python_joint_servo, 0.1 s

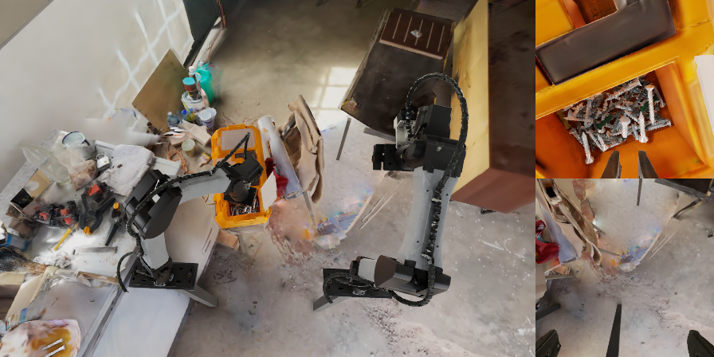R joints -12 76 99 -84 -5 -11, 272 -353 324, 49 -1 -87, 0 -100 1, 93. L joints -43 107 66 -40 0 -30, 263 66 27, 12 -10 -99, -23 -97 7, 15. Camera -157 -46 1000, 47 3 -88, 4 -100 -1
right.servo_j([-0.213, 1.331, 1.726, -1.465, -0.094, -0.192])
right.gripper.move(0.093)
left.servo_j([-0.749, 1.866, 1.154, -0.701, -0.008, -0.519])
left.gripper.move(0.015)

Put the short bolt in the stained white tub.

left.servo_j([-0.751, 1.926, 1.087, -0.588, -0.003, -0.520])
left.gripper.move(0.016)
